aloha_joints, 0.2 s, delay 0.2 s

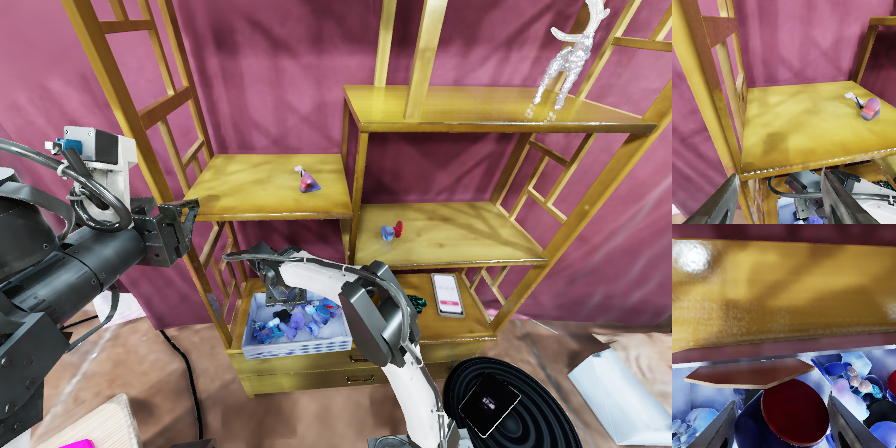R joints 44 124 100 -52 16 41, 373 80 76, 36 -1 -93, 2 -100 2, 62. L joints 4 52 97 -54 14 2, 224 196 513, 97 -17 -15, -17 -98 0, 57. Camera -86 1 724, 77 -8 -63, -8 -100 3
[0.063, 0.902, 1.690, -0.946, 0.243, 0.038, 0.62, 0.764, 2.159, 1.753, -0.909, 0.272, 0.715, 0.67]

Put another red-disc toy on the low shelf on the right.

[0.063, 0.901, 1.690, -0.946, 0.243, 0.038, 0.63, 0.767, 2.120, 1.755, -0.918, 0.277, 0.726, 0.63]
